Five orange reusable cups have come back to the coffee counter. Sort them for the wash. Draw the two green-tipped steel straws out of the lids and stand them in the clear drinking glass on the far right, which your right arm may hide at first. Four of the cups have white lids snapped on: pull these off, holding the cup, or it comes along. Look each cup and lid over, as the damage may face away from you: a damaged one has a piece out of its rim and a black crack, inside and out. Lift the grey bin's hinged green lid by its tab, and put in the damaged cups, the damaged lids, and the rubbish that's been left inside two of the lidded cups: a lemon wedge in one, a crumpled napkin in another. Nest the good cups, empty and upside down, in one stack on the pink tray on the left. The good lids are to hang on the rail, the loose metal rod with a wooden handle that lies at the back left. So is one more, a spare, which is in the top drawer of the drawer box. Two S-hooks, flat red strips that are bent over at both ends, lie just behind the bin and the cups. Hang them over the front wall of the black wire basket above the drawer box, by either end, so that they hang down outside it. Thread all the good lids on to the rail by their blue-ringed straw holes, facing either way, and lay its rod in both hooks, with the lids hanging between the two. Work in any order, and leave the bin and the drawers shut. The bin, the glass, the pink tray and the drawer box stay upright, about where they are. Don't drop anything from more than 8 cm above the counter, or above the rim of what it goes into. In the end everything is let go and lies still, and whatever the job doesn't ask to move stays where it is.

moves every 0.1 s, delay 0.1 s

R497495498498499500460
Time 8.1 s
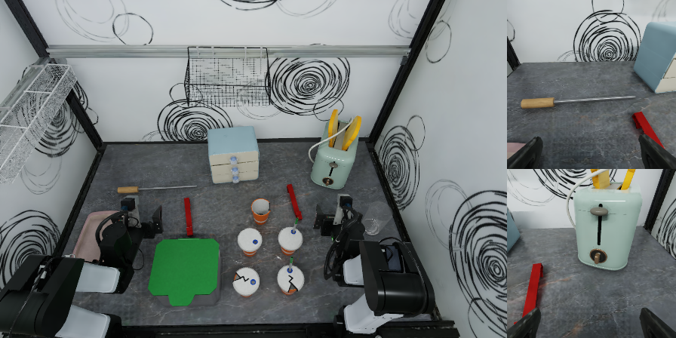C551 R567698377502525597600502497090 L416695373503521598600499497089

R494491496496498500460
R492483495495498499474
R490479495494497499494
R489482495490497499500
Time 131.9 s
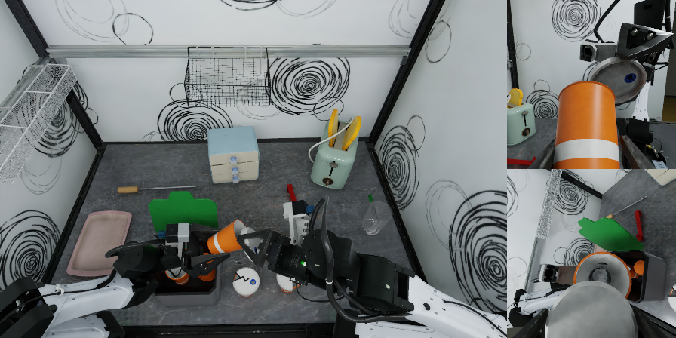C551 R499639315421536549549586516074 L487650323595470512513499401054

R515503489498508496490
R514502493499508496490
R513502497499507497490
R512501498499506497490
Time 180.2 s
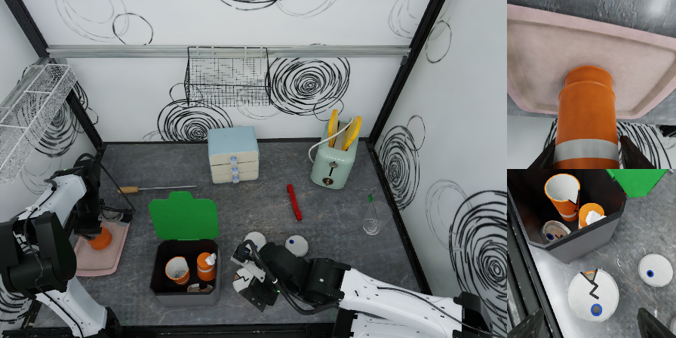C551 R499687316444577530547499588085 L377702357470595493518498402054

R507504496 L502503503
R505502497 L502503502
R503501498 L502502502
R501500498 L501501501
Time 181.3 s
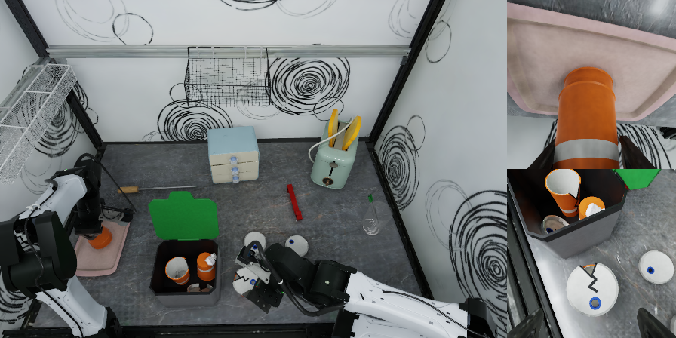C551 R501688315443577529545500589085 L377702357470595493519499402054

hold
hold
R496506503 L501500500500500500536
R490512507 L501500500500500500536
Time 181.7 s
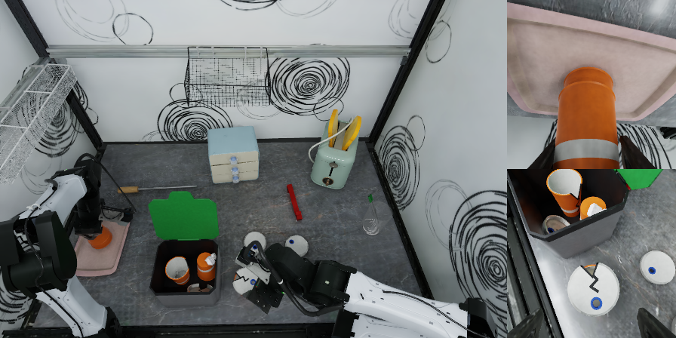C551 R501688315443577529545500589085 L377702357470595493519499402057

R485521511 L501500500500500500528
R481526513500501500500
R484525510 L501491499
R487522508502501503500 L501482498499500500500
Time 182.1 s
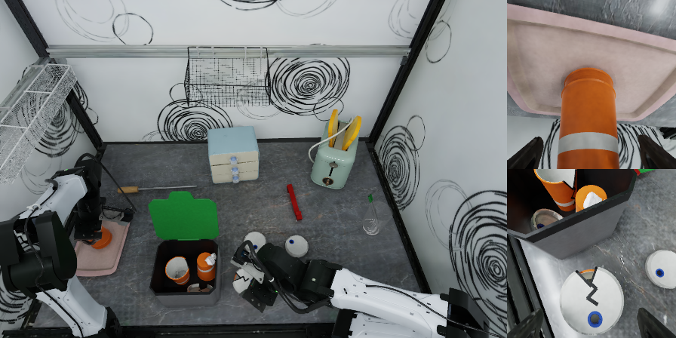C551 R498696317446579527546500589085 L377702357470595493520499402088

R490517506502501504500 L501467498
R492514505502501504500 L501455499
R493508505502500504500 L501462497
R494503504502500503500 L504467493499499497500
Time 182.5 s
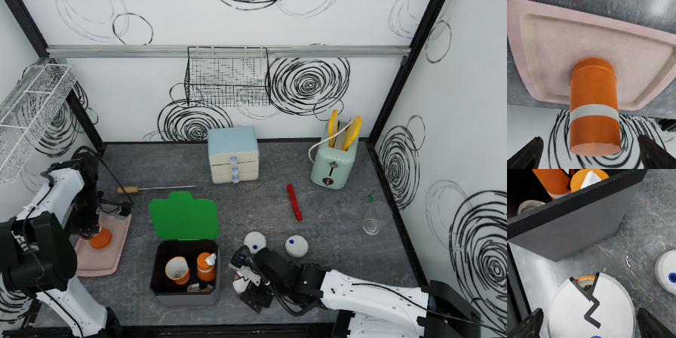C551 R497703318445579528546500589085 L377695359469595494519500402088

R494499503 L506471490499498494500
R496499502 L512473493503496489500
R497501502 L517477496506494485500
R498501501 L523482497507492480500
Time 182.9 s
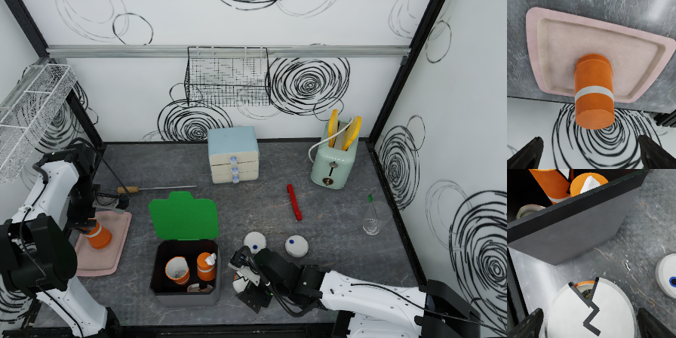C551 R496703318443577529546500589085 L379688359475597494520500402088

R498501501 L526481498509490478500
R498502501 L527478498512489476500
R498502501 L529478496513489475500
R499502501 L530477489514489474500
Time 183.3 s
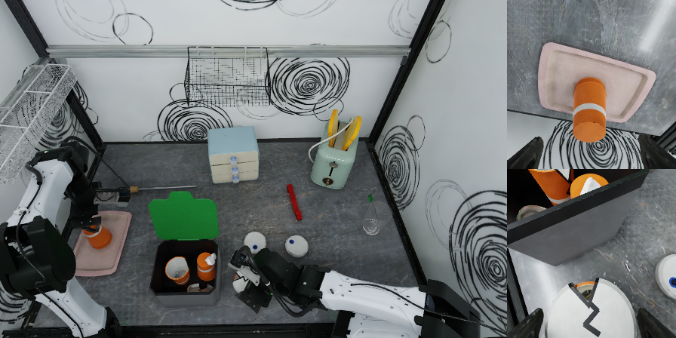C551 R496703318443577529546500589085 L386686360495600500529501404088

R499502501 L532480482513490474500
R499502501 L533482474512490473500
R499502501 L532482472513490473500
R499502501 L530482469513491475500
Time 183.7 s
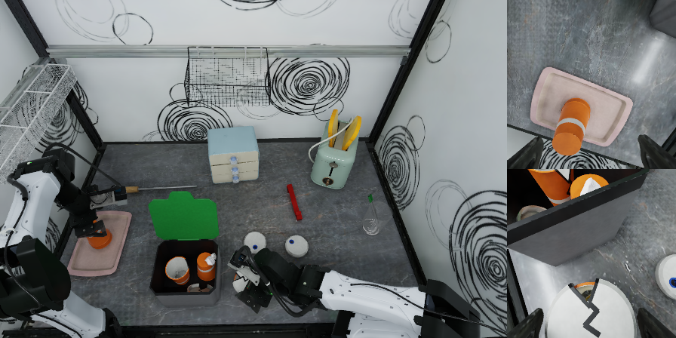C551 R496703318443577529546500589085 L394682353518598511540503408088

R499502501 L529482467513492476500
L525483474511494480500
L523485475510495482500
L521487477509496483500
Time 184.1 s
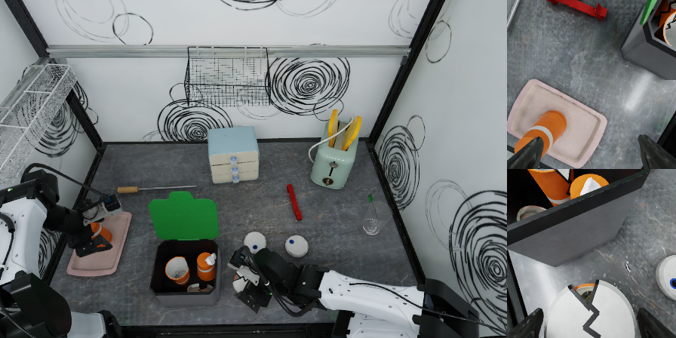C551 R495703319443577529546500589085 L401679343535591522549503413088

L519488476508497485500
L517488481507498488500
L515488484507500489500
L514490486506500490500
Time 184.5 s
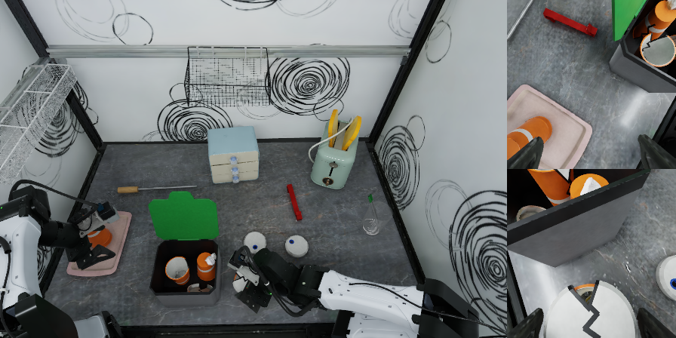C551 R495704319443577529546500589085 L405677336543585529554501416088

L512492487505500491500
L512492488505500492500
L511491489505500493500
L509492491504500494500
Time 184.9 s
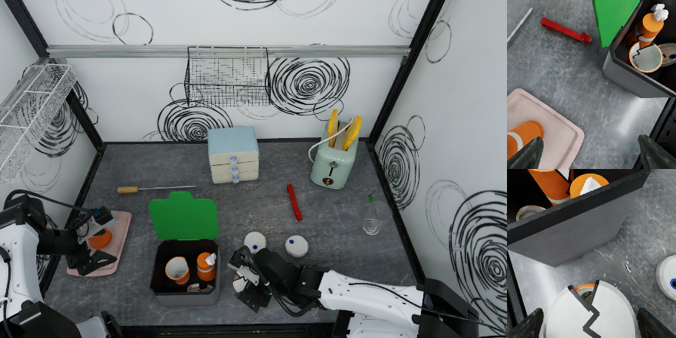C551 R495704319443577529546500589085 L407676333548582532555500417088

L509492492504500495500
L509493491504500494500
L509493491504500495500
L508493493504500495500
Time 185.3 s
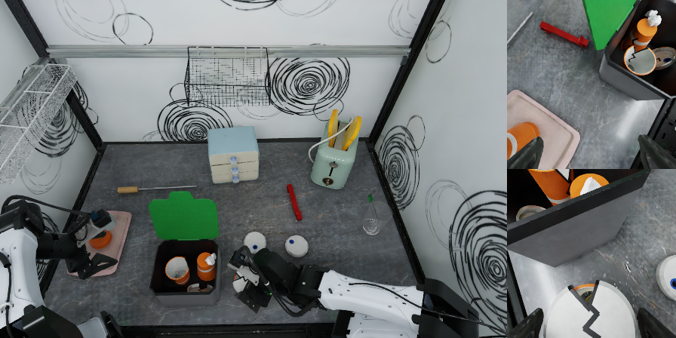C551 R495704319443577529546500589085 L408676331550580533556499417088

L507493495504501496500
L506494497503500497500
L505495497503500497500
L505495497503500497500
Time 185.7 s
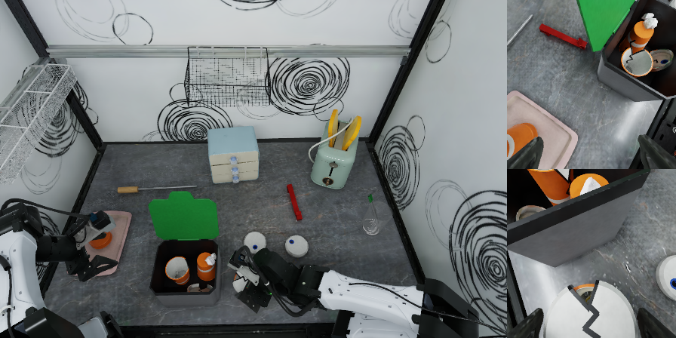C551 R495704319443577529546500589085 L409676330551579534556499417088

L505495497503500497500
L505494498503500497500
L505494498503500498500
L505494498503500498500
L505494498503500498500
L505494498503501498500
L505495498503501497500
L504495498502500498500
L504496498
L503496498
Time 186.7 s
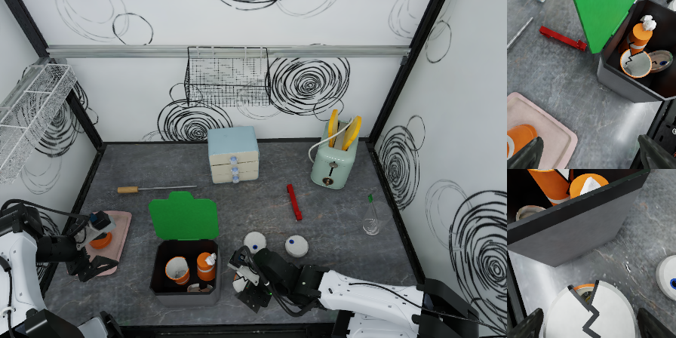C551 R495704319443577529546500589085 L409675330552578535556500417088

L503496498
L503497498
L503497498
L503497498
L503497498
L503497498
L503497498
L502498499
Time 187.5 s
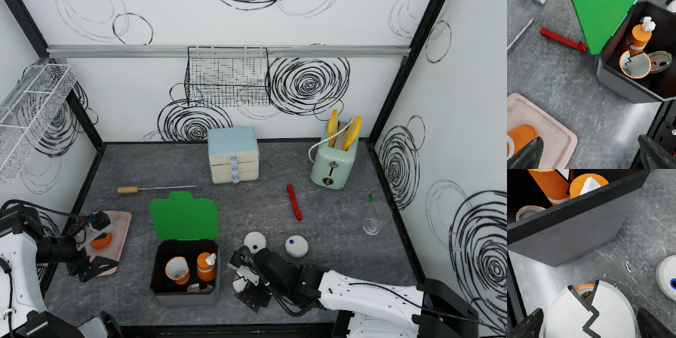C551 R495704319443577529546500589085 L409675330552578536556500417088

hold
hold
hold
R500500500500500500474 L507500499500503497500
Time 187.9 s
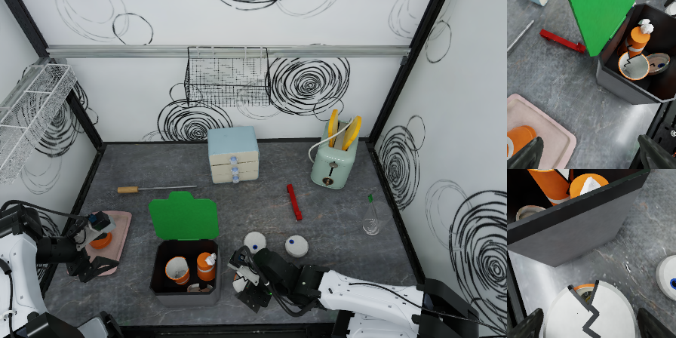C551 R495704319443577529546500589085 L410674330552577536556500417088

R500500500500500500474 L515501499501506495500
R500500500500500500486 L526503498501510491500
R500500500500500500487 L535503498502514489500
R500492500500500500487 L542502498502516486500
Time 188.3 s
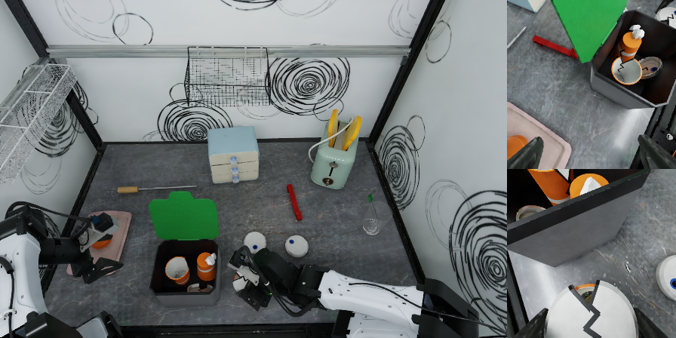C551 R495704319443577529546500589074 L414675329559574533551497414088

R500485500 L545500498503516485500
R500483500 L535499500503512487500
R499469500 L535497502504510486500
R497456501 L538495503505510485500
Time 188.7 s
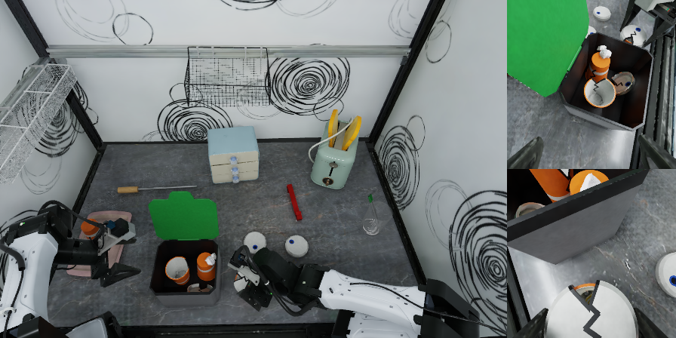C551 R496703318445578528546500589074 L428676327573565522535491407088

R496455502 L535495503504509486500
R498453501 L534492504505507486500
R502455499499501501490 L534489505506506485500
R503454499 L535489504506506484500
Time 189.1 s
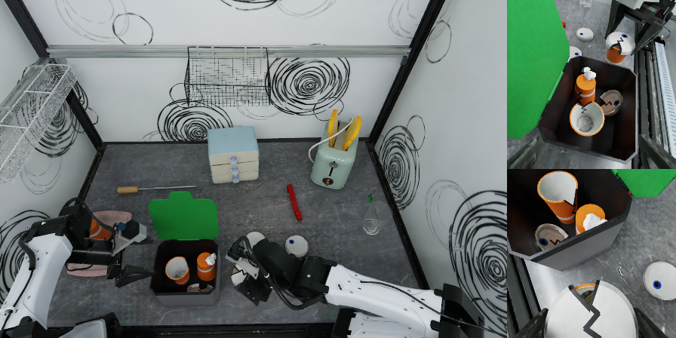C551 R495691319443577529546500589074 L439676325583553514524489403088

R504452500497504505490 L536487505506505483500
R507456500495507507490 L537485506506504482500
R509459500491511512490 L535482507506503482500
R509460500489514515490 L531480509506502483500
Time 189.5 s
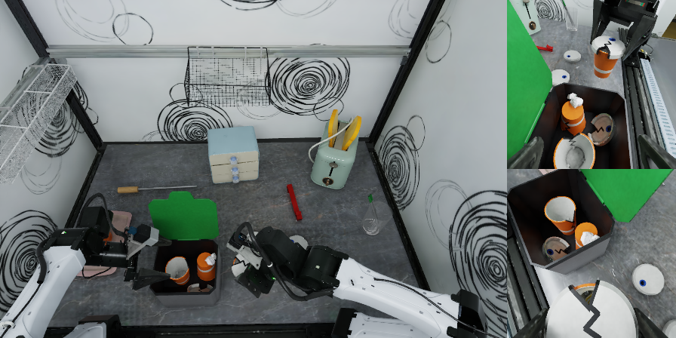C551 R496679320442576530550503587074 L450675323591540509514489402088

R508460501488515518490 L526479511506501485500
R507458501488516520490 L523479511506501486500
R505457501487516521490 L522479511506500487500
R505456501487516522490 L521478510506499488500
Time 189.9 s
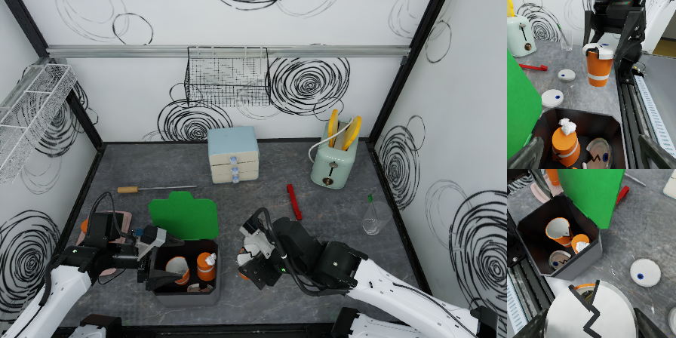C551 R500671322437571533562519576074 L458672323596527507511489401088

R504456501487516522490 L521477510507499488500
R505456501488516522490 L520474511508498488500
R505456500488516522490 L520473511509497488500
R505455501488516522490 L521472511510495487500
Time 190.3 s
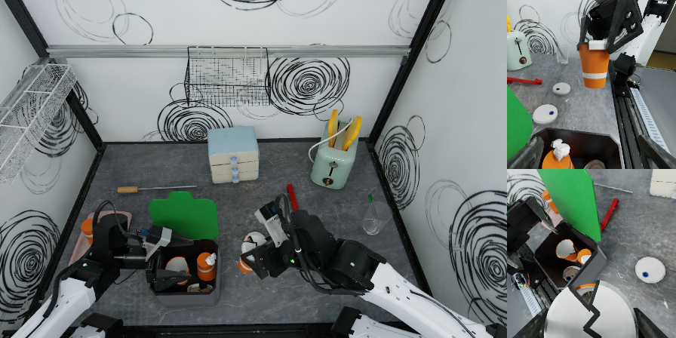C551 R502662324432563537569539561074 L464670322599516505507488401088

R506455502488517523490 L521469512510494486500
R507455503488517523490 L522466512511493484500
R507455503488517523490 L523462513511491482500
R507453503489517523490 L525460512511491480500
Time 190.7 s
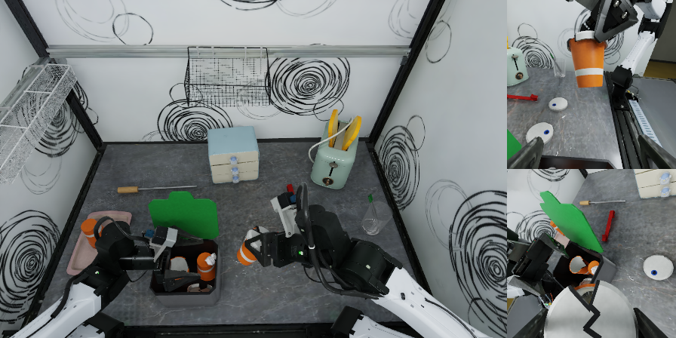C551 R505653326428555543570557543074 L471666321600506504505490401088

R507454502489516522490 L527456511511490477500
R509455503490516522490 L528451511512489475500
R509460503491515519490 L525450510512488474500
R509464502493513517490 L520449509512488474500
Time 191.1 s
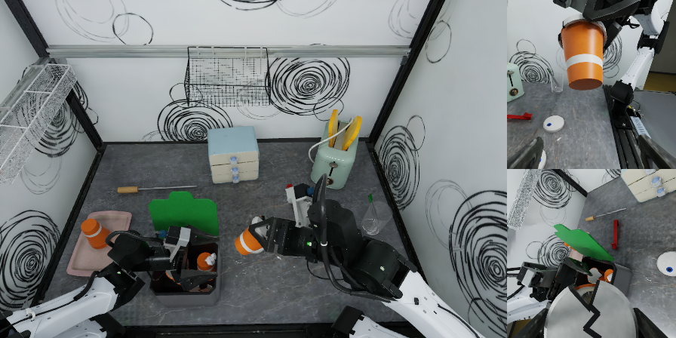C551 R506644327426548548564573525074 L481663321600494504504491400088

R507469501495510513490 L512453509510488476500
R506473501496509511490 L507457509509489479500
R505477501498506509490 L501461509508491483500
R504481500500504507490 L498466508507492486500
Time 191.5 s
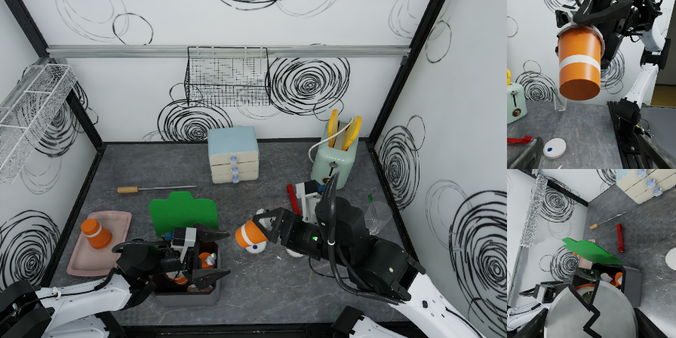C551 R508639328427544552558580513074 L487658322598482508507495400088

R503484500501503505490 L497470507506493488500
R502484499502502504490 L498473506505494490500
R502484499502501504490 L498476505504495491500
R502484498502501504490 L499477505504496492500
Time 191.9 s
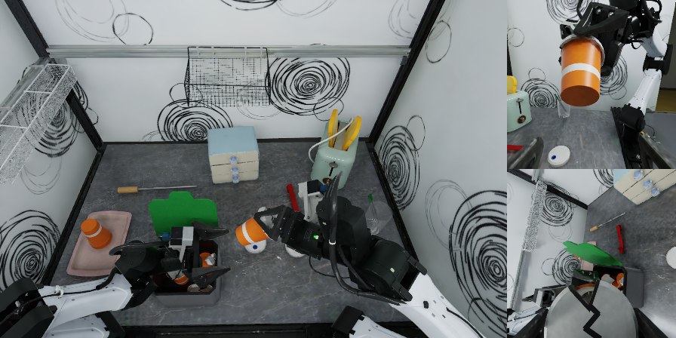C551 R508638329428544553557581510074 L487656322597478510510497401088

R501484498502501504490 L499477505504496492500
R501483498503500504490 L499477505504496492500
R501483498503500504490 L499477505504496492500
R501483498503500504490 L499477505504496492500
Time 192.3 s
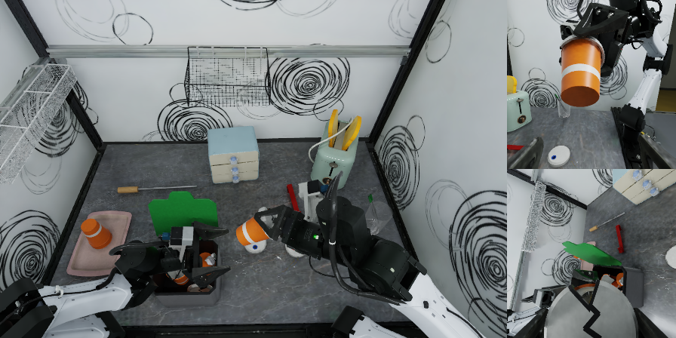C551 R508638329428544553557582510074 L487656323597478510510497401088

R501483498503500504490 L499477505504496492500
R501483498503500504490 L499480504503496492500
R501483498503500504490 L499487502502497494500
R501483498503500504490 L499493501501498497500
